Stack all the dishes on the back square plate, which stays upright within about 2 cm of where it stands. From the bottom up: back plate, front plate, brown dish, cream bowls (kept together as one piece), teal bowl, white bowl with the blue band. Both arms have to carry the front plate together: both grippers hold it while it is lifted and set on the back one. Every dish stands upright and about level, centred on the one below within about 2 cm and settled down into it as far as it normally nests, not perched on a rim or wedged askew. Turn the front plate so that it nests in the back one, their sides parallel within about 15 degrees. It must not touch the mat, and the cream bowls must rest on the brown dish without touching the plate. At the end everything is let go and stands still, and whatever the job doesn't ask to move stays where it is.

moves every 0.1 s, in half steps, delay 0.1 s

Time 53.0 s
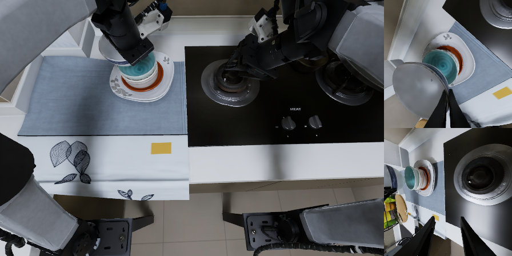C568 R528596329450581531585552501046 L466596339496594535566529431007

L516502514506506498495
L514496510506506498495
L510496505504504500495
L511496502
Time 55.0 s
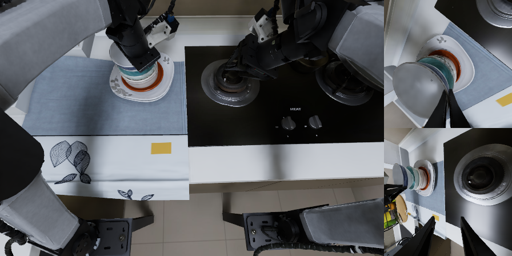C568 R528596329450581531585552501046 L469604340498594533563527428007

L505526504
L505522504499500498495
L504524500496500498495
L505528492492500498495
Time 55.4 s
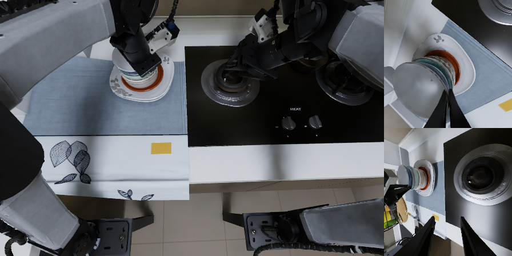C568 R528596329450581531585552501046 L469608340498594534563527428007

L506538487489500498495
L503534486489498498495
L500528486489498498495
L499522487490498499521
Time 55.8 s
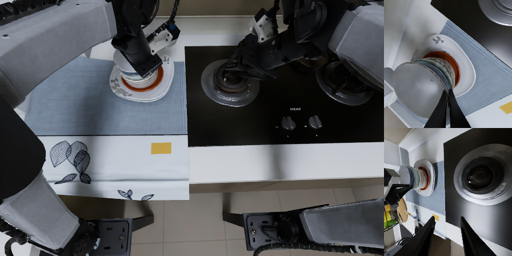C568 R528596329450581531585552501046 L470609340499594534563527427007

L499514491493498500521
L498508489493498500517
L500502488493498500500
L500476486493498500500
